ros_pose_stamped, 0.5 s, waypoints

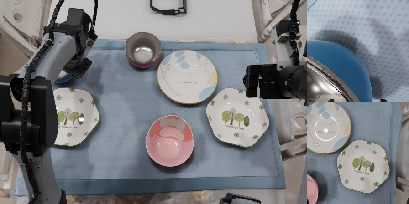R 274 -267 310, 48 2 -88, 3 -100 0, 93. L 435 235 57, 16 29 -94, -47 -81 -34, 44. Camera -1 0 850, 38 -3 -92, -1 -100 3
right_pose: {position: {x: 0.2737, y: -0.2667, z: 0.3104}, orientation: {x: -0.969, y: -0.016, z: -0.246, w: 0.005}}
right_gripper: {position: 0.0932}
left_pose: {position: {x: 0.4351, y: 0.2355, z: 0.0573}, orientation: {x: -0.951, y: 0.256, z: -0.041, w: 0.166}}
left_gripper: {position: 0.0438}

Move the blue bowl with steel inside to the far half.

right_pose: {position: {x: 0.2736, y: -0.2667, z: 0.3105}, orientation: {x: -0.969, y: -0.016, z: -0.246, w: 0.005}}
left_pose: {position: {x: 0.4314, y: 0.2319, z: 0.0558}, orientation: {x: -0.952, y: 0.255, z: -0.042, w: 0.166}}
left_gripper: {position: 0.0000}
